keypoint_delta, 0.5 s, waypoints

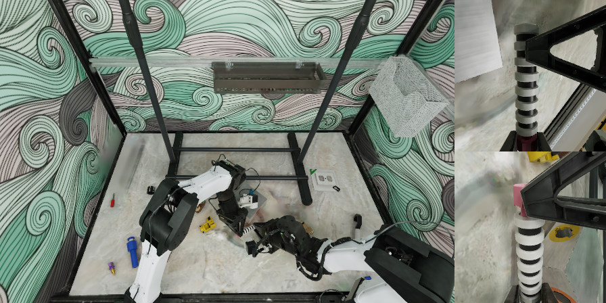R 114 802 297, -59 59 55, -12 -74 67, 17. L 45 779 275, 31 80 -51, 60 -58 -55, 15. Camera 844, 1 78 63, 100 -1 0

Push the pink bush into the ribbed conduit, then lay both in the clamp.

R501500500497488511501512489 L498499497489509509507491493
